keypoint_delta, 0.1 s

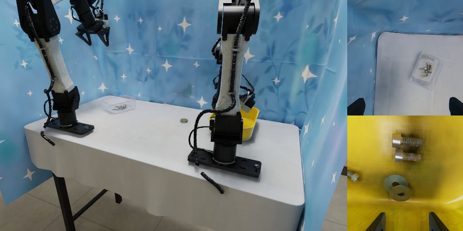R 186 321 806, -5 100 4, -37 2 -93, 49. L -342 63 1049, 17 89 42, 92 0 -38, 94. Camera 370, 0 37 93, 100 0 0

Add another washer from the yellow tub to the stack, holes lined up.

R504501498505499505500501497 L500500500504500498496500501
